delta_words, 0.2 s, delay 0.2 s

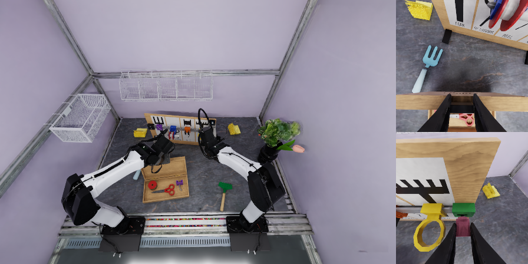R 70 704 549, 8 53 84, 99 2 -11, 23. L -203 733 418, -8 86 50, 99 0 15, 36. Camera 886, -1 77 63, 100 1 0

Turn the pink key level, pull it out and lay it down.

R left 2 down 2 near 12 cw 1 tipright 1 close 7 L close 2
